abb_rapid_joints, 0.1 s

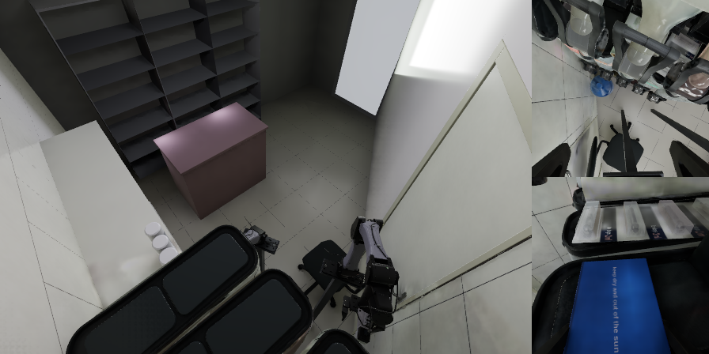R joints -11 141 35 53 -56 -47, 336 -150 115, 50 75 -44, 83 -56 -3, 77. L joints 13 78 98 -84 7 11, 278 273 514, 44 -2 -90, -1 -100 1, 92. Camera 554 42 1526, -59 -25 -77, -39 92 0
T_ROB_R: MoveAbsJ [-11.1,140.9,34.8,53.2,-56.3,-46.9], vmax, fine, tool0;
T_ROB_R: g_MoveTo 77.2;
T_ROB_L: MoveAbsJ [12.5,77.6,97.7,-84.0,7.2,11.3], vmax, fine, tool0;
T_ROB_L: g_MoveTo 92.0;

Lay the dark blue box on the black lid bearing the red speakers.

T_ROB_R: MoveAbsJ [-11.0,141.4,35.2,54.1,-55.9,-46.4], vmax, fine, tool0;
T_ROB_R: g_MoveTo 74.1;
